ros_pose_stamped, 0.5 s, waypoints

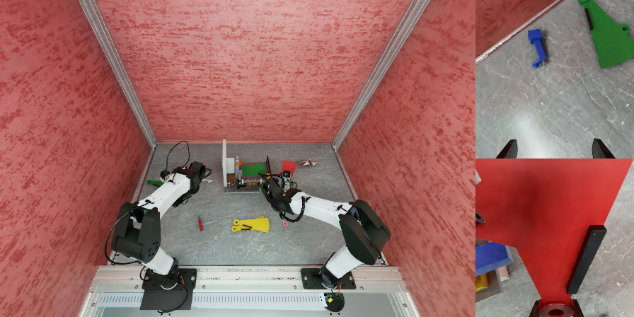R 335 -168 100, 67 -33 -66, -35 -93 10, 26. L 287 329 131, 17 60 -78, 81 -54 -24, 58. Camera -126 56 892, 64 -1 -77, 0 -100 1
right_pose: {position: {x: 0.3354, y: -0.1681, z: 0.1004}, orientation: {x: 0.900, y: -0.144, z: 0.394, w: 0.120}}
right_gripper: {position: 0.0257}
left_pose: {position: {x: 0.2871, y: 0.3292, z: 0.1311}, orientation: {x: -0.849, y: -0.411, z: -0.223, w: 0.247}}
left_gripper: {position: 0.0582}

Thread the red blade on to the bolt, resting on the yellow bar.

right_pose: {position: {x: 0.3275, y: -0.1201, z: 0.1349}, orientation: {x: 0.832, y: -0.224, z: 0.507, w: -0.002}}
right_gripper: {position: 0.0000}
left_pose: {position: {x: 0.3019, y: 0.4010, z: 0.1156}, orientation: {x: -0.803, y: -0.492, z: -0.148, w: 0.301}}
left_gripper: {position: 0.0422}
